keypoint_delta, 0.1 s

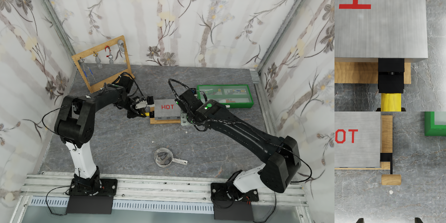R 111 727 421, -3 87 50, 100 0 6, 45. L -106 841 502, 57 82 2, 5 -1 -100, 16. Camera 903, 1 85 53, 100 -1 0

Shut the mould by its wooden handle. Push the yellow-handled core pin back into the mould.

R500500500496500500505500500 L501500500503500481501499523
